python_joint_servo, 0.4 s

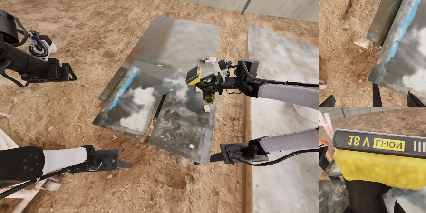R joints 12 86 45 8 -62 -19, 316 -159 209, 20 95 -25, 95 -25 -17, 44. L joints 14 78 97 -85 6 10, 272 428 316, 43 0 -90, 4 -100 1, 82. Camera -48 83 648, 49 -5 -87, -5 -100 2
right.servo_j([0.209, 1.499, 0.793, 0.144, -1.080, -0.324])
right.gripper.move(0.044)
left.servo_j([0.237, 1.361, 1.701, -1.487, 0.109, 0.181])
left.gripper.move(0.082)

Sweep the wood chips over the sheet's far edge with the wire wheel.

right.servo_j([0.175, 1.236, 0.531, 0.244, -1.140, -0.216])
right.gripper.move(0.000)
